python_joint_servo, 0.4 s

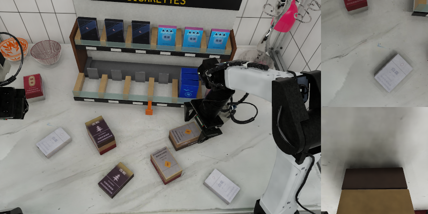R joints 16 108 72 -56 -19 85, 302 -159 49, -12 31 -94, -93 -36 0, 84. L joints 8 63 64 -61 4 7, 269 327 219, 49 0 -87, 0 -100 0, 75. Camera -120 3 742, 59 -7 -80, -5 -100 5
right.servo_j([0.287, 1.880, 1.263, -0.970, -0.332, 1.479])
right.gripper.move(0.084)
left.servo_j([0.141, 1.105, 1.124, -1.060, 0.074, 0.120])
left.gripper.move(0.075)

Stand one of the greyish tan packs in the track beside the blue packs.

right.servo_j([0.294, 1.884, 1.252, -0.947, -0.326, 1.484])
left.gripper.move(0.076)
